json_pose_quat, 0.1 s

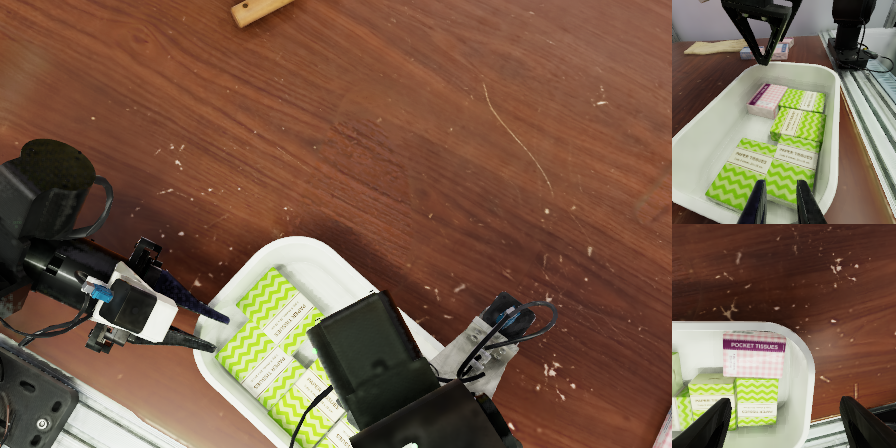R 181 -88 110, 16 -13 -98, -17 -98 10, 77. L 147 118 78, 8 -95 -31, -100 -6 -6, 20. Camera 161 -7 774, 18 10 -98, 49 -87 0
{"right": {"position": [0.181, -0.088, 0.110], "rotation": [0.058, 0.992, -0.080, 0.084], "gripper": 0.077}, "left": {"position": [0.147, 0.118, 0.078], "rotation": [0.386, 0.577, -0.566, 0.445], "gripper": 0.020}}

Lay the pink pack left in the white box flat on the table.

{"right": {"position": [0.185, -0.067, 0.110], "rotation": [0.043, 0.984, -0.130, 0.110]}, "left": {"position": [0.145, 0.123, 0.064], "rotation": [0.373, 0.605, -0.560, 0.426]}}
